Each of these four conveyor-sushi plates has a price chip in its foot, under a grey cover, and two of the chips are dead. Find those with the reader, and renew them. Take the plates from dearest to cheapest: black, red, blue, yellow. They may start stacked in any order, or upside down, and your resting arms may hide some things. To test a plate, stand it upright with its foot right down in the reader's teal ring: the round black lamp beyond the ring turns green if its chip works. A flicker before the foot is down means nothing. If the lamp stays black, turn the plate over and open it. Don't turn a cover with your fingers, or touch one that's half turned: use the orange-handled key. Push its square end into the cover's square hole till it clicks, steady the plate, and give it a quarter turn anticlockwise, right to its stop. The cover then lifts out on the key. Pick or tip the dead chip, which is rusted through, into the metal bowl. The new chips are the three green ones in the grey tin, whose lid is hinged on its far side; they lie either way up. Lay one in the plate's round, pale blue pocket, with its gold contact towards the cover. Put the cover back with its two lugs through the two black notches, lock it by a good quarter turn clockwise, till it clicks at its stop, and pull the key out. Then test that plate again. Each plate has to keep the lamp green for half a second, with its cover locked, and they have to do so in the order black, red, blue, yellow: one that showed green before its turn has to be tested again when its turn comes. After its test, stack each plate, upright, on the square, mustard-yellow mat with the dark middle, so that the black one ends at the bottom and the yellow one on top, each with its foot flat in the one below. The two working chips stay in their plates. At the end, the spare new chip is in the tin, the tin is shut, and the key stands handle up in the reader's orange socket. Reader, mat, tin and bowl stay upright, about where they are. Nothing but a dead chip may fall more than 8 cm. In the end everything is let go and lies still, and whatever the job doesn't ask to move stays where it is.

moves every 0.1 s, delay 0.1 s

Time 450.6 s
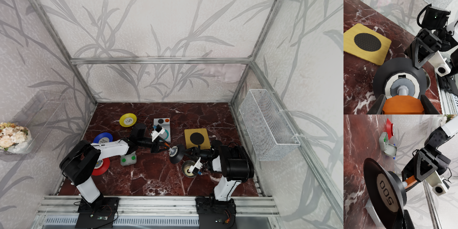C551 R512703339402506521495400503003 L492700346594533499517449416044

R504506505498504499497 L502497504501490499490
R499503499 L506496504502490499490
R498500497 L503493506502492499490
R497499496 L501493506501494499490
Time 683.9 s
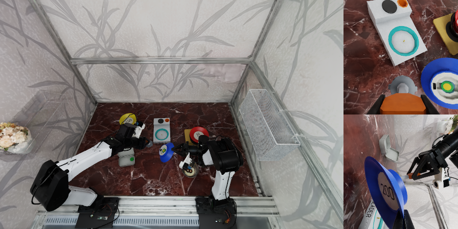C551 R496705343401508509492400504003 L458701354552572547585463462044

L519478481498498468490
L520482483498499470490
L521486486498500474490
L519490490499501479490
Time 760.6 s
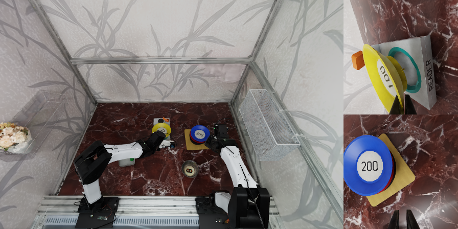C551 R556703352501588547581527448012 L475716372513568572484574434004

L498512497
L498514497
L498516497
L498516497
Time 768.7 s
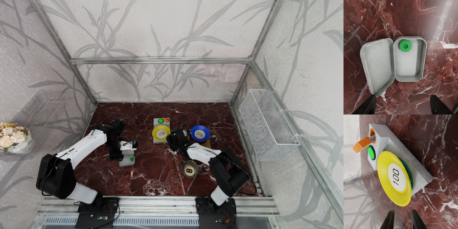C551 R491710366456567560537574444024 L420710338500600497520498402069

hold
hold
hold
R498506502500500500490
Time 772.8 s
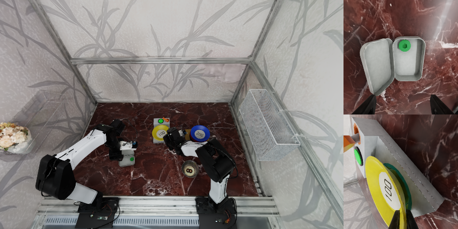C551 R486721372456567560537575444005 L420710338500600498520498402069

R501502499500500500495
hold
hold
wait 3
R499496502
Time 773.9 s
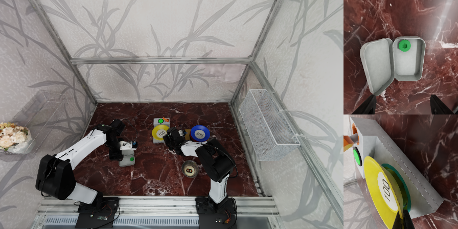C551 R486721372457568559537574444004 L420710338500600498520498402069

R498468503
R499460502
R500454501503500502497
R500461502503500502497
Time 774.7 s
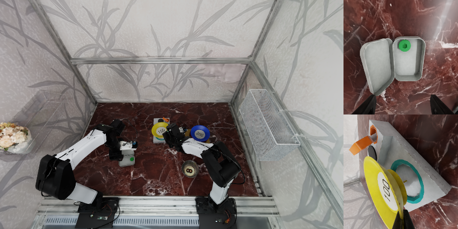C551 R486713372457568559538573443004 L420710338500600498520498402069

R498483503
R498482504503500502497
R498484504503500502497
R499491502
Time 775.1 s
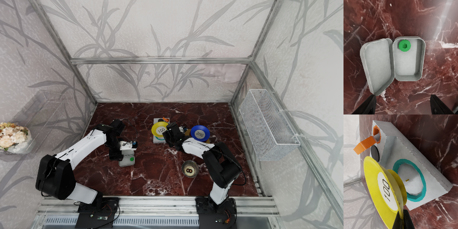C551 R486709372456567560537574444004 L420710338500600498520498402069

hold
R501503500
R501503500
R501503500
R501503500
R501503500
R501503500
R500503500
R500503499
R500503499
R500503500
R501502500
R501502500
R500502499
R500502499
R500502499
R512497499499501499497
R524492498
R535487496498501498497
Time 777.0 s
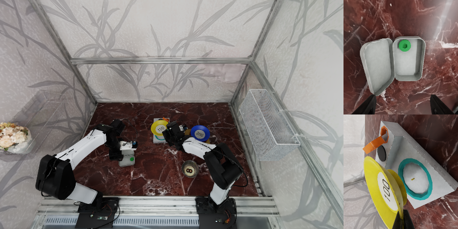C551 R489708373457567560537574444004 L420710338500600498520498402069

R544480494
R542478493498500498497
R540483490
R540489488496499498497
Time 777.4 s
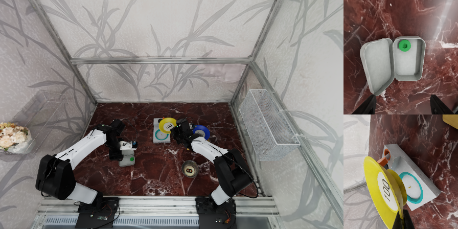C551 R503700373460567563535574443004 L420710338500600498520498402069

R541493486496498499497
R543496486496498499497
R542497486497498500497
R541498487497498501497
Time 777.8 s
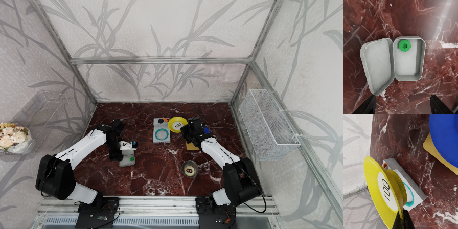C551 R519698372463569563534573441004 L420710338500600498520498402069

R539501486497497501497
R538502487498497502497
R537503487499497502497
R534504487499496503497
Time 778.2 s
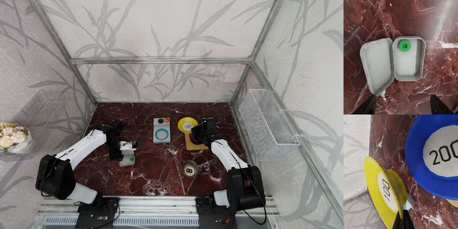C551 R535699370465569563532572438004 L420710338500600498520498402069

R528503488500496503497
R521503489501495503497
R514502489501495503497
R509500491501495503497
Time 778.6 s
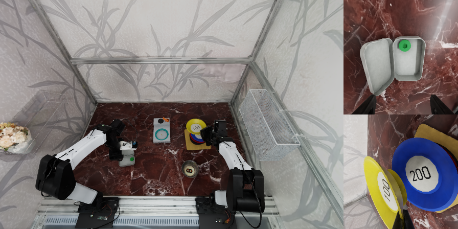C551 R544701369465569563531572438004 L420710338500600498520498402069

R507498492501496503497
R505498493501496503497
R504500492500497503497
R503500492500497503497
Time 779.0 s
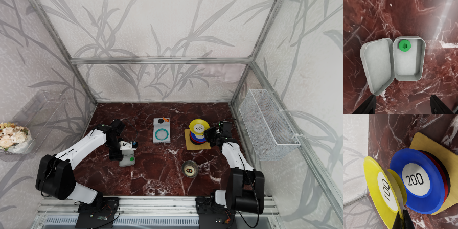C551 R548700369465568564531573440004 L420710338500600498520498402069

R503501492499497504497
R503501493499497504497
R502501493499497504497
R498501493499497503497
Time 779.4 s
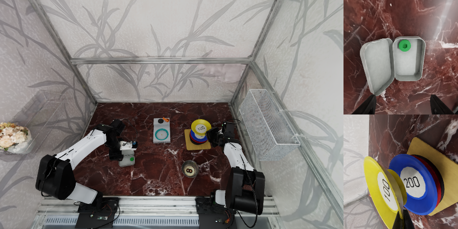C551 R551701368464567565531574440004 L420710338500600498520498402069

R495502494499497503497
R494502494499498503497
R494502494498498503497
R495501494499498503497
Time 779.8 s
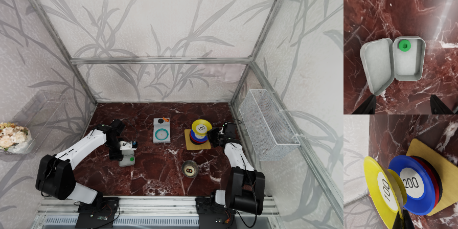C551 R551701368464567564531574440004 L420710338500600498520498402069

R495500496499498503497
R496499496
R498499497
hold
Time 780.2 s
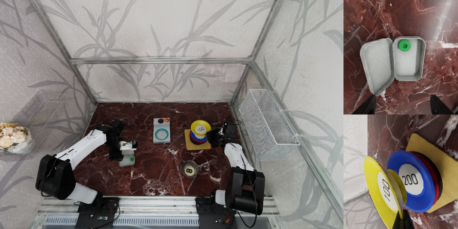C551 R549701367461567563530574440004 L420710338500600498520498402069

hold
hold
hold
hold
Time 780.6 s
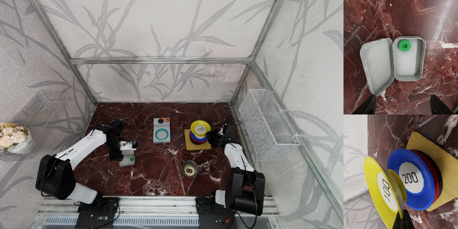C551 R549701367461567563530574440004 L420710338500600498520498402069

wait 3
R502504500
R503509500
R503512500
R503512502
R502511505
R502512506
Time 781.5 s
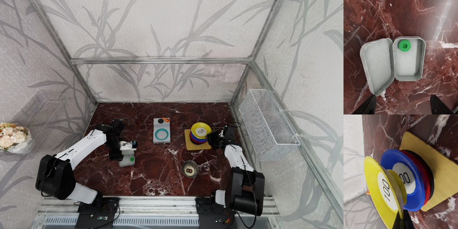C551 R550705365461568562529573439004 L420710338500600498520498402069

R502512506
R501511505
R501509506
R500508506
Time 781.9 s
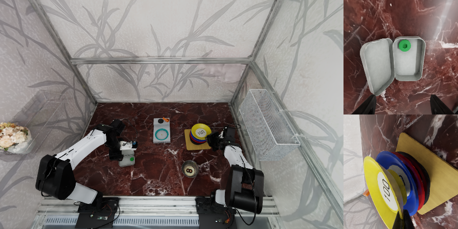C551 R551708365461568563529573439004 L420710338500600498520498402069

R500509506
R500510505
R500511505
R500510505
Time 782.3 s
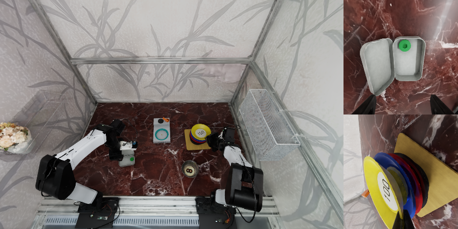C551 R551710365461568563529574439004 L420710338500600498520498402069

R500507505
R500505505
R500504505
R499504504
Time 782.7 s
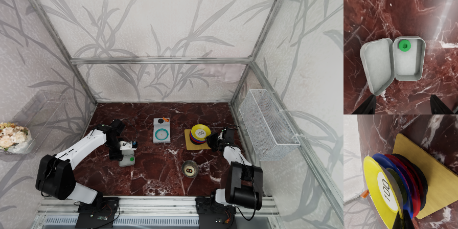C551 R551710366461567563530574440004 L420710338500600498520498402069

R499503504500499500514
R499501505500499500509
R499500504500499500506
R499501503
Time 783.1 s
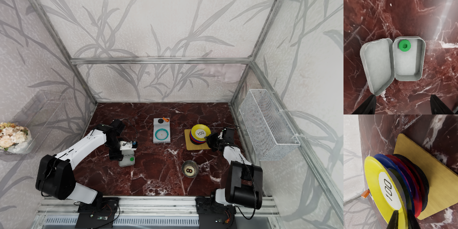C551 R550710366461566563529575440012 L420710338500600498520498402069

R502498500
R504494496
R506491493
R507488491
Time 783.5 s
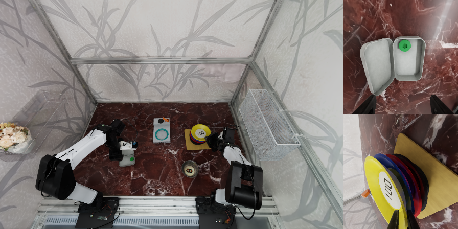C551 R552709365460566564529575441012 L420710338500600498520498402069

R506486489
R506485489
R506480487
R507475486
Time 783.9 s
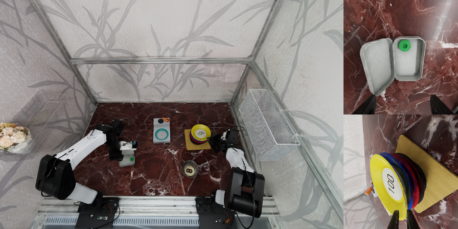C551 R554704362461565565529576442012 L420710338500600498520498402069

R505484485494500493500
R502494484490501487500
R502506483486502481500
R502511482485503477500
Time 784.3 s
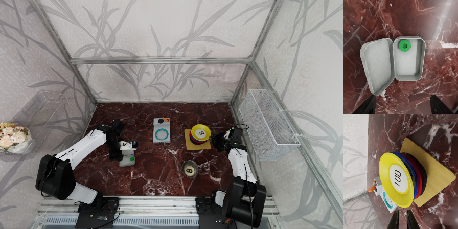C551 R554700359466570563535571440012 L420710338500600498520498402069

R506509485487503481500
R509507487489504481500
R511506488490504481500
R508505488491503481500
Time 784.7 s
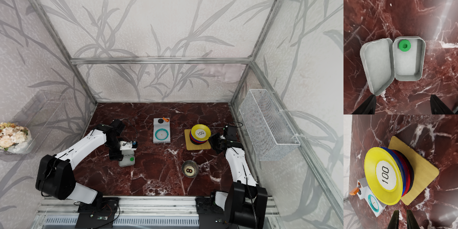C551 R554702356478580555545559433012 L420710338500600498520498402069

R509503488492503479500
R510502488492503478500
R510501489493503479500
R511499492495504485500
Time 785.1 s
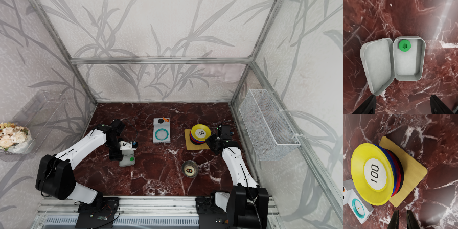C551 R553703353491586550555546431012 L420710338500600498520498402069

R511498494496504489500
R510497496498504493500
R507497497498503494500
R505497498498502495500
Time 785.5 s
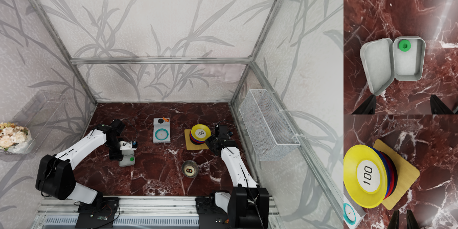C551 R555704352497587549556542429012 L420710338500600498520498402069

R505497498498502496500
R504497498499502497500
R503499498499502498500
R501501498
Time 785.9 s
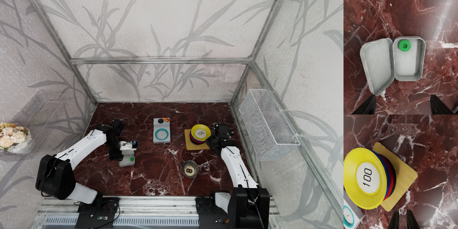C551 R556703352500588548557539428012 L420710338500600498520498402069

hold
hold
hold
hold
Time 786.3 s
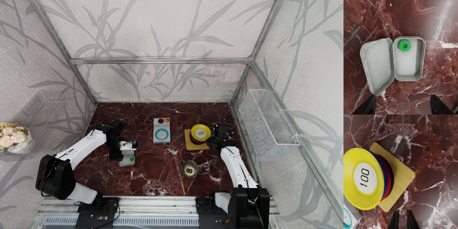C551 R556703351501588547557538427012 L420710338500600498520498402069

L503500510506500501505
L505500520511499502505
L507502527515499503506
L508504529516499503500
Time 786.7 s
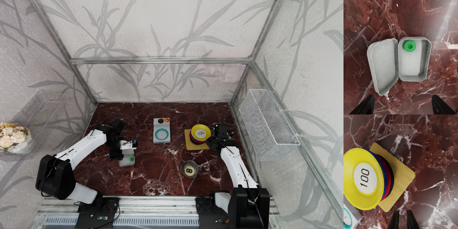C551 R556703351501588547556539427012 L420710342498600504520505402075

L506511522512499502500
L503516515507499502500
L501520510504499501500
L502523508
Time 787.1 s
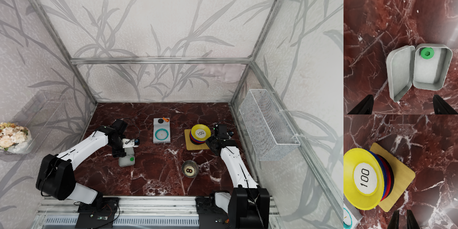C551 R556703351501588547556539427012 L421713347497599513520514403076

L501526507
L502527507
L502526507
L501526507
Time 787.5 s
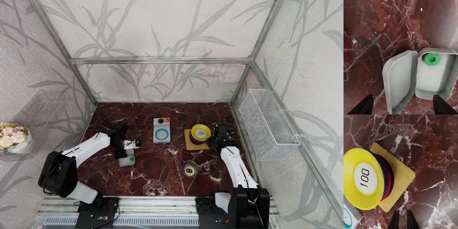C551 R556703351501588547556539427012 L421718348496599513520514403076

L501526507
L500526507
L500519505
L500513504
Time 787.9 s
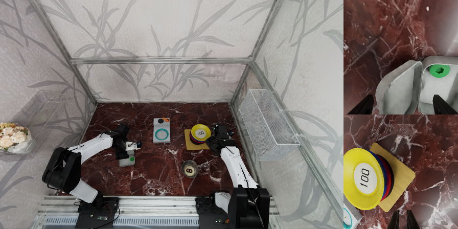C551 R556703351501588547556539427012 L422724349496599514521514403076

L500508503
L499507501
L499508499499501501495
L499508497499501501495
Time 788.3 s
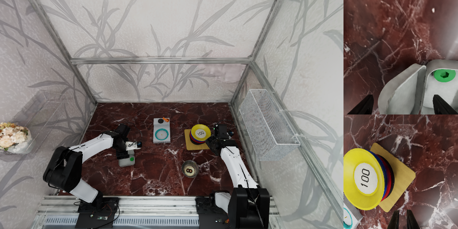C551 R556703351501588548556539427012 L422725350497599515521515403075

L500508495499501501492
L500506494499500501492
L502503494500500500492
L503502494500500500492
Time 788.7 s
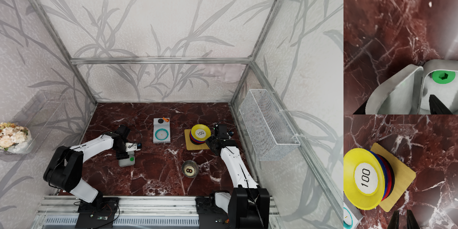C551 R556703351501588548556539427012 L421727348496599514520514403064

L503501494500500500492
L504499494501500500492
L504498494501500499492
L504498493502500499492
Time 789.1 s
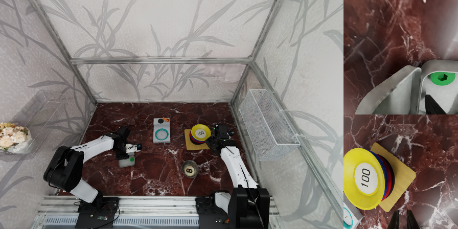C551 R556703351501588548556539427012 L421728346496599513520513403051

L504497494502500499492
L505496495502500499492
L505496497502500499492
L504496498502499499492
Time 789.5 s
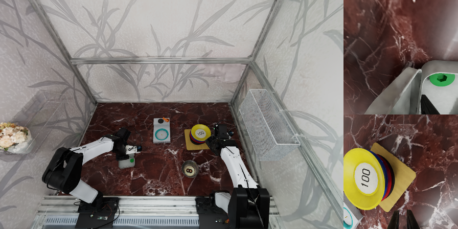C551 R556703351501588548556539427012 L421728345496599513520514403041

L503496499502499499492
L503496500502499499492
L503496500502500499492
L503496500502500499492
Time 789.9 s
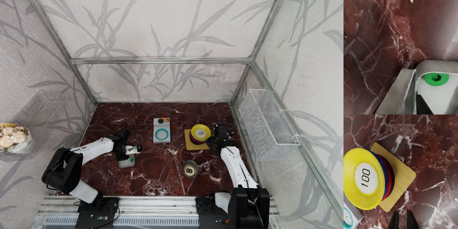C551 R556703351501588548556539427012 L422728344496599513520514403030

L503496500506500501492
L503497500510500502492
L503498501514500503492
L502498503516499503492
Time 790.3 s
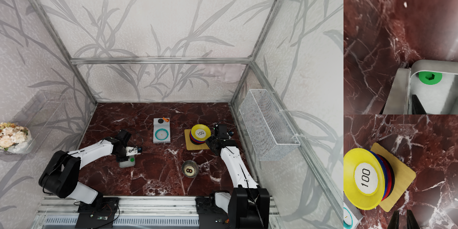C551 R556703351501588548556539427012 L423728342494597522518522404017

L502498507518498503492
L502497508518498503493
L503497509519498503494
L503498509519498503495
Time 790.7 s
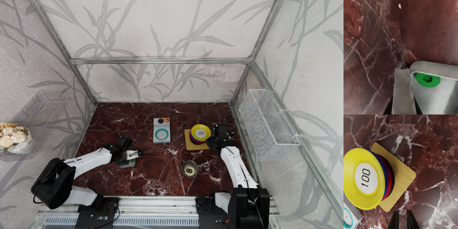C551 R556703351501588548556539427012 L423727342491592538517539409014

L503498509519498502495
L503498509519498502506
L503498508518498502500
L504498508518498502500
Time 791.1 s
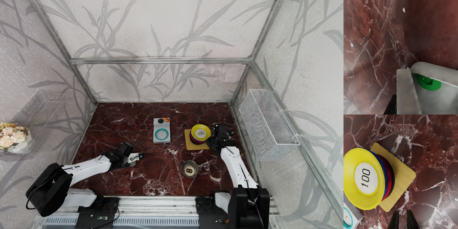C551 R556703351501588548556539427012 L424727343488585552515553417013

L502498507513498501500
L501499506508498500500
L500499505504498500500
L501499504503499499500
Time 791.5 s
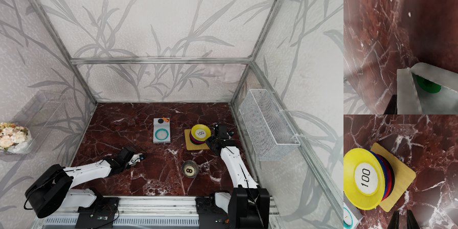C551 R556703351501588548556539427012 L424727343487580559515561422013

L501499503502499499514
L501498503
L501497502502499500506
L501497502
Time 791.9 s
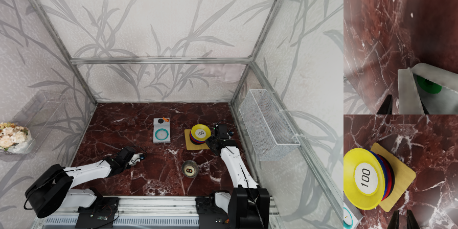C551 R556703351501588548556539427012 L424726344487579560515561422025

L501497502
L500497502
L500498502
L500498502
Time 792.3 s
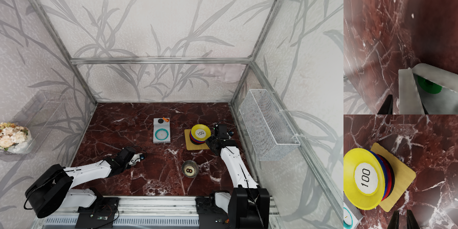C551 R556703351501588548556539427012 L424726344487579560515562423024

L502491496
L503485491
L504480486
L502478485
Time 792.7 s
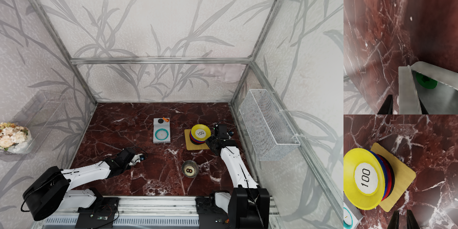C551 R556703351501588548556539427012 L426722341489578562515563424024

L500478484
L499479483498498502500
L498480482497498502500
L497481482497498502500
